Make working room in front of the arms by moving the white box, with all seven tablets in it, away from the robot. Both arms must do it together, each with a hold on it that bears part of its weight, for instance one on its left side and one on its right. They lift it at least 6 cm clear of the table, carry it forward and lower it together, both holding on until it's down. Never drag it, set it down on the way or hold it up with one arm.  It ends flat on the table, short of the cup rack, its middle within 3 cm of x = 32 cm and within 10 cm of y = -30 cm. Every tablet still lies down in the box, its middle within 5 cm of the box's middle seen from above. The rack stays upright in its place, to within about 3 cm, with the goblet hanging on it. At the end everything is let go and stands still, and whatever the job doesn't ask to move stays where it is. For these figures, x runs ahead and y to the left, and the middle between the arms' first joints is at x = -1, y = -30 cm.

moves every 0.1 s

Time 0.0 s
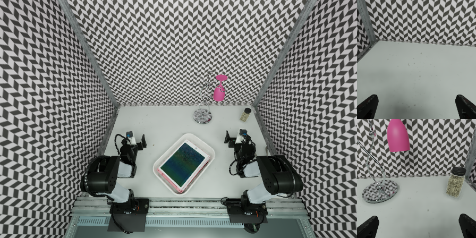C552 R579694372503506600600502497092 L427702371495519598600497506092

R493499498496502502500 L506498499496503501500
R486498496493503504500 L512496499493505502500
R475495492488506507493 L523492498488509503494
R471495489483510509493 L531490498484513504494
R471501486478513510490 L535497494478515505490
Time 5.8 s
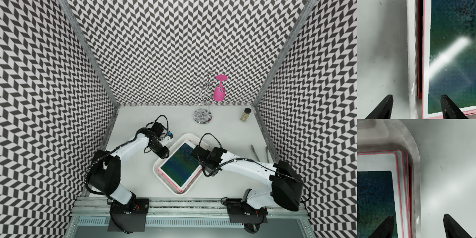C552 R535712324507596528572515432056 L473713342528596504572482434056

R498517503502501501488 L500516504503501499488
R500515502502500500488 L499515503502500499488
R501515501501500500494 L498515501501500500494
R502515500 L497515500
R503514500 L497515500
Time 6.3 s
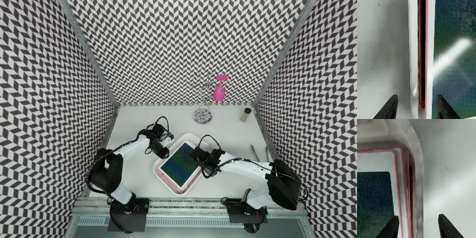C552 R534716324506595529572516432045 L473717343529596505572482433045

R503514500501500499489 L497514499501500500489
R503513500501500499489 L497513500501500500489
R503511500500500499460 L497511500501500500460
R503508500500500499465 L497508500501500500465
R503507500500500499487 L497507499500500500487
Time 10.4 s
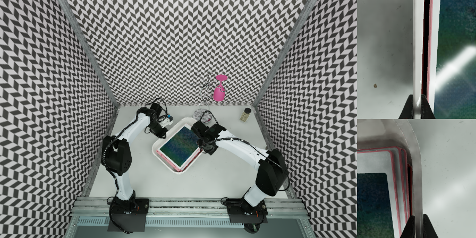C552 R533699345506596526571514431008 L473701364531595502573477435007

R503521516506498499492 L498516516508501502493
R503522512506498498492 L498518512507501502493
R503520512506498498492 L498517512508501501493
R504520512506498498492 L498518511508501501493
R504514511505498498492 L498512512507501501493
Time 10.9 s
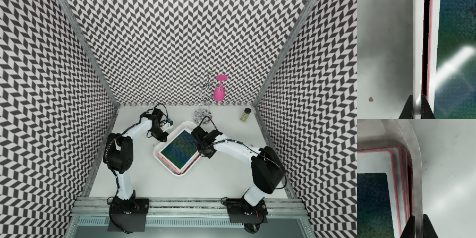C552 R533712346505596526571515431008 L473714365531595502573477435007

R504510511505498498492 L498508512507501502493
R504507511505498498492 L498504512507501502493
R504506511504498498492 L497504511506501502493
R504505510504498498492 L497504511506501502493
R504503509504499498492 L498502510506501502493
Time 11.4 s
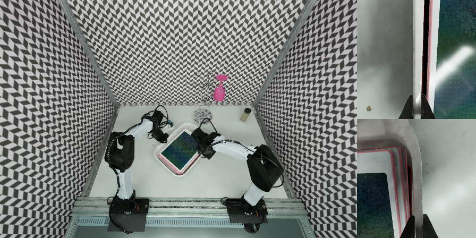C552 R533717348505596527571515431008 L473718366531595502573478435007

R504505507503499499492 L498504509505502502493
R503507506 L497506507504502502493
R503508504 L497508506503502502493
R503508503 L497508504503501503493
R503507502 L497508503502501503493
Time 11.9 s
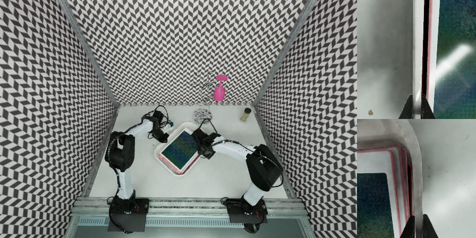C552 R533718349505596529571517432008 L473719367531595504573479435007

R504507501 L497507503503501503493
R504507501 L497507503503501503493
R504507501 L497508503502501503493
R504507501 L497507503502501503493
R504507501 L497507503503501503493
R504507501 L497507503503501503493
R504507501 L497508503502501503493
R504504501499499499524 L497505503502501503525
R504501501499499499524 L497502503503501503525
R504498500499499499521 L496498503502501503521
R502494498 L495495501
R500484497500499499507 L494485500501500502508
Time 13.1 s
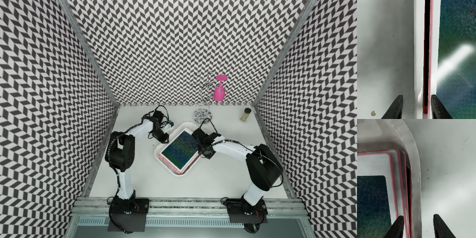C552 R534718349506596529571516432033 L473719368530595505572480434033

R499473496500499500506 L493475500501500502507
R498458496501499500524 L491460500501500502524
R498447495502499501521 L490449499502500501520
R499447492502500501540 L489447497502500501540
R502453490501500500532 L487451495501499501532
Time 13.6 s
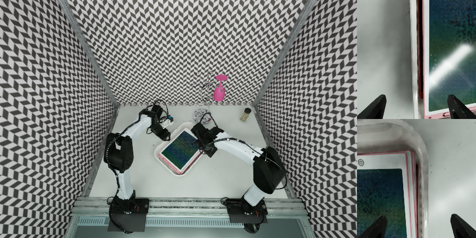C552 R533704349505595529572517433081 L472706369531595506571481432081

R505470490499500499518 L488467493500499502518
R505483492 L490481492
R504490494 L492490492
R502491496 L493491495
R500490498 L494490498
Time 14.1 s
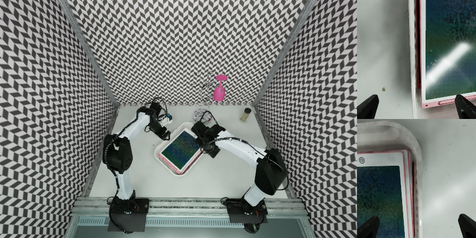C552 R534701347507596527572514432091 L471702368530595504571481433090

R500490499 L494490499
R499490500 L494490499
R499490500 L494490500
R499490500 L494490500
R499490500503501501500 L494490500
R499490500 L494490500
R499490500 L494490500
R500490500 L495490500
R500490500 L496491500
R500490500 L498494501
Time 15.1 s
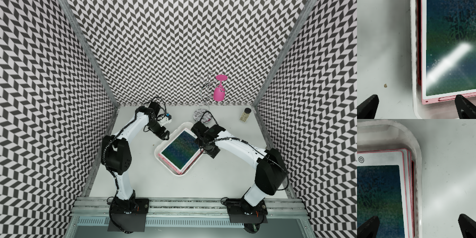C552 R534701346507596527572514432091 L470700367529596506572482433090

R500490501 L499498501
R500490501
R500491501
R501493501
R500493501
R501494501
R500494501
R500494501
R500494501
R500494502
R501494502
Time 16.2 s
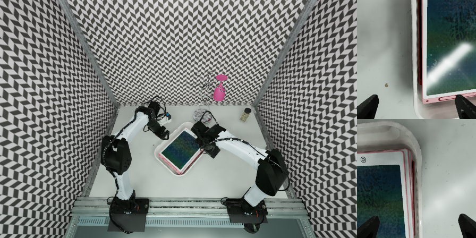C552 R534700346507596528572514432091 L470700367529596506572483433091

R500494502
R500495501
R500495501
R500496501
R500496501
R500496501
R500496501
R500496501
R500496501
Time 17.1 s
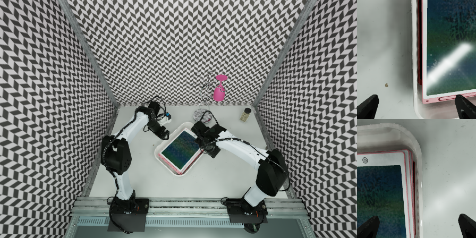C552 R534699346507596528572515432091 L470700367529596506572483433091

done
